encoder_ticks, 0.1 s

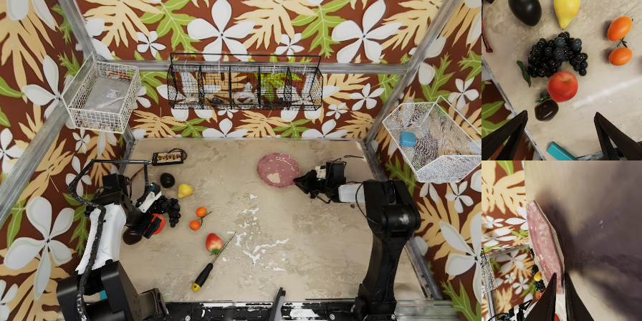R joints 2 121 63 16 -37 63, 484 -180 28, 55 62 -56, -40 -39 -83, 13. L joints 20 76 55 -51 9 48, 267 376 118, 30 -6 -95, -49 -87 -11, 96. Camera -96 72 885, 63 -2 -78, -1 -100 1
2075,3430,2763,2232,1632,2767,13,2271,2916,2670,1463,2148,2595,96

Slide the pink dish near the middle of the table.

2082,3430,2761,2246,1650,2768,0,2271,2916,2670,1463,2148,2595,96
